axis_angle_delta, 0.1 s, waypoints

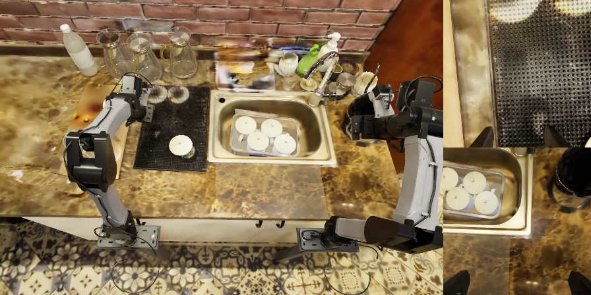R 275 -394 306, 48 0 -88, 1 -100 1, 92. L 446 334 94, 41 -2 -91, -9 -100 -1, 48. Camera -140 47 964, 46 -2 -89, 1 -100 2

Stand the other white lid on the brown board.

right position: 0.0 0.0 0.0
left position: -5.6 -9.5 0.6; rotation: -0.04 -0.01 -1.00 12.4; gripper: 4.7
